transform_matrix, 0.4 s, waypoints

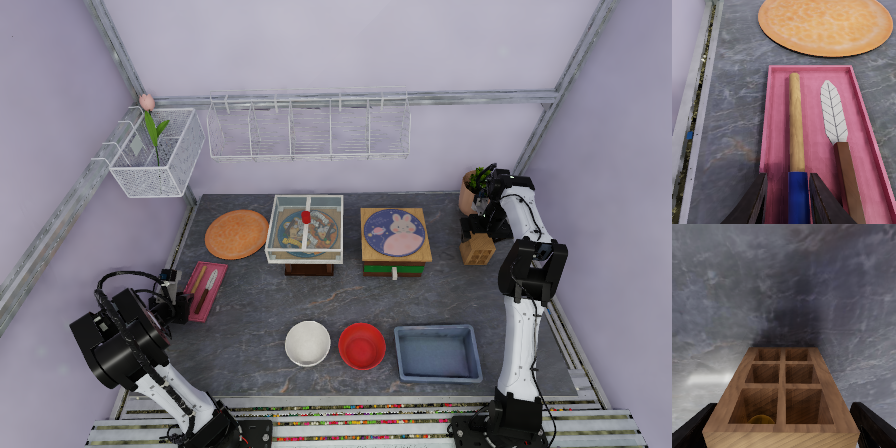R 500 -388 67, 8 1 -100, -3 -100 -1, 93. L 350 486 24, 80 -14 -59, -16 -99 1, 31. Camera -113 52 887, 64 0 -77, -2 -100 -1
right matrix: 0.996 -0.028 0.079 0.500 -0.029 -1.000 0.011 -0.388 0.079 -0.013 -0.997 0.067; gripper: 0.093
left matrix: 0.581 -0.159 0.798 0.350 -0.083 -0.987 -0.137 0.486 0.810 0.013 -0.587 0.024; gripper: 0.031

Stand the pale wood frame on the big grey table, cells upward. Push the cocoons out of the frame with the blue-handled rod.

right matrix: 0.998 -0.036 0.055 0.496 -0.036 -0.999 0.002 -0.388 0.055 -0.004 -0.998 0.063
left matrix: 0.577 -0.174 0.798 0.346 -0.085 -0.985 -0.153 0.480 0.812 0.020 -0.583 0.020; gripper: 0.030
